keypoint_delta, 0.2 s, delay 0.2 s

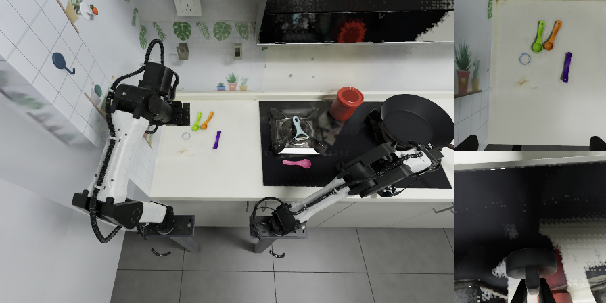R 569 856 398, -6 88 47, -100 -9 4, 11. L -190 583 445, 2 88 48, 100 -2 0, 94. Camera 887, -2 88 48, 100 2 0

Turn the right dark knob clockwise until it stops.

R502481498514499503478491510 L500500500
